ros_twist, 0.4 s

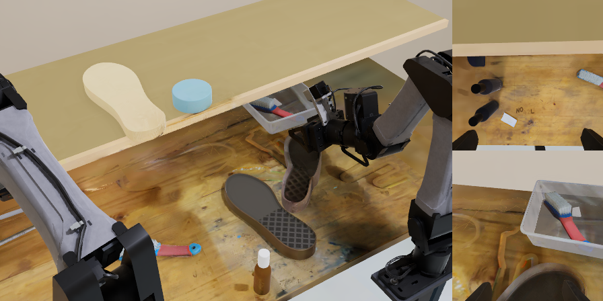R 411 -310 90, 90 18 -39, 19 -98 -1, 64. L 272 360 310, 44 1 -90, 1 -100 -1, 92. Camera -364 356 854, 66 -39 -64, -51 -86 0

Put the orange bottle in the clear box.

right_twist: {linear: {x: -0.074, y: 0.103, z: -0.007}, angular: {x: -0.02, y: 0.16, z: -0.03}}
right_gripper: {position: 0.064}
left_twist: {linear: {x: 0.000, y: 0.000, z: 0.000}, angular: {x: 0.00, y: 0.00, z: 0.00}}
left_gripper: {position: 0.092}
